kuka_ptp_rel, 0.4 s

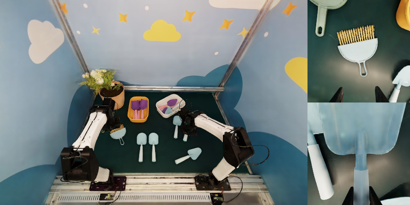R joints 27 98 68 -55 8 48, 294 -192 67, 12 -11 -99, -38 -92 5, 21. L joints 0 83 72 -67 0 -20, 287 302 147, 19 0 -98, 30 -95 5, 43. Camera -116 70 872, 65 -3 -76, 0 -100 3

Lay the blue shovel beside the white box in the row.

R: PTP_REL {A1 10.93, A2 -1.13, A3 -2.29, A4 0.20, A5 0.11, A6 4.31}
R: GRIP(8.2)
L: GRIP(44.5)
